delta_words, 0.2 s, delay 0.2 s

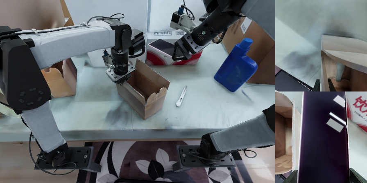R 161 286 393, -31 89 35, 75 1 66, 75. L -77 417 362, -9 99 9, 75 1 66, 12. Camera 557, -1 80 60, 100 1 0

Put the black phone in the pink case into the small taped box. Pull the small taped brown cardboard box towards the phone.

R right 0 close 41 L up 8 tipleft 1 close 1
